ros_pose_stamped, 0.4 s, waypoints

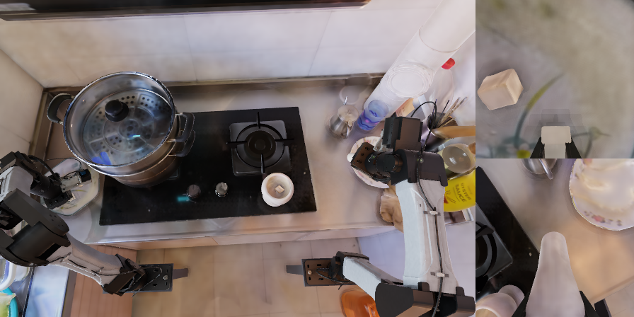R 285 -354 233, 39 -6 -92, -52 -83 -17, 34. L 262 569 36, 1 2 -100, -85 -53 -2, 16. Camera 28 5 924, 37 -2 -93, -3 -100 0
right_pose: {position: {x: 0.2855, y: -0.3538, z: 0.2326}, orientation: {x: -0.937, y: 0.286, z: -0.198, w: 0.030}}
right_gripper: {position: 0.0336}
left_pose: {position: {x: 0.2621, y: 0.5689, z: 0.0362}, orientation: {x: -0.876, y: 0.483, z: -0.001, w: 0.010}}
left_gripper: {position: 0.0157}

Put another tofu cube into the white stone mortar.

right_pose: {position: {x: 0.2858, y: -0.3540, z: 0.2322}, orientation: {x: -0.936, y: 0.289, z: -0.197, w: 0.031}}
right_gripper: {position: 0.0223}
left_pose: {position: {x: 0.2663, y: 0.5741, z: 0.0811}, orientation: {x: -0.874, y: 0.482, z: -0.014, w: 0.062}}
left_gripper: {position: 0.0141}
